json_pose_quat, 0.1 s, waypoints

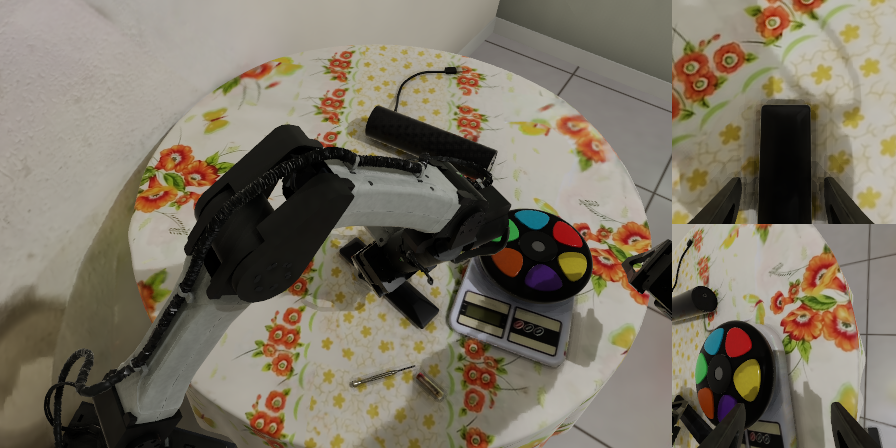R 343 -295 115, 65 24 -72, -22 -84 -49, 60. L 337 55 24, 27 44 -86, 83 -55 -2, 59. Camera -120 -2 719, 59 15 -80, 26 -97 0
{"right": {"position": [0.343, -0.295, 0.115], "rotation": [0.201, -0.906, 0.194, -0.318], "gripper": 0.060}, "left": {"position": [0.337, 0.055, 0.024], "rotation": [0.134, -0.850, -0.455, -0.230], "gripper": 0.059}}

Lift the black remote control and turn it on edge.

{"right": {"position": [0.343, -0.296, 0.116], "rotation": [0.198, -0.904, 0.198, -0.323]}, "left": {"position": [0.334, 0.053, 0.014], "rotation": [0.129, -0.850, -0.457, -0.231], "gripper": 0.058}}
